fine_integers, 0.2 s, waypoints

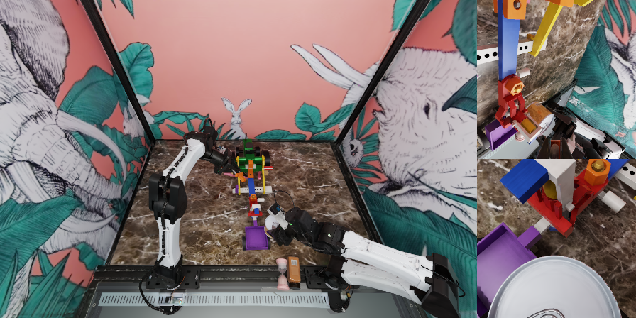R 167 -91 109, 45 47 -76, 71 -70 -1, 74. L 370 60 208, -14 -81 -56, 26 -58 77, 6. Camera -118 71 880, 63 -2 -77, 0 -100 2
16700,-9085,10904,-24991,-10417,-9212,7442,36966,6023,20838,21766,2112,-3102,610

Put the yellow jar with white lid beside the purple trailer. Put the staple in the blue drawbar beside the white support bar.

14917,-6414,13060,-23902,-11206,-9405,3331,34674,2475,23304,20415,1796,-4033,0
